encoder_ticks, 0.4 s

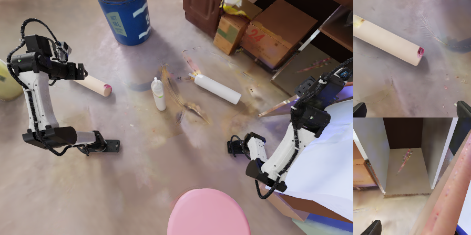R joints -27 46 81 -62 21 10, 158 -549 405, 58 -70 -43, -77 -64 0, 67. L joints 13 77 97 -84 7 11, 274 444 312, 45 -2 -89, 0 -100 2, 94. Camera -169 -15 974, 34 0 -94, 1 -100 0
1745,2570,2970,1340,2290,2167,67,2196,2924,3151,1095,2126,2175,94

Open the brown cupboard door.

1724,2558,3001,1284,2299,2191,81,2196,2924,3151,1095,2126,2175,94
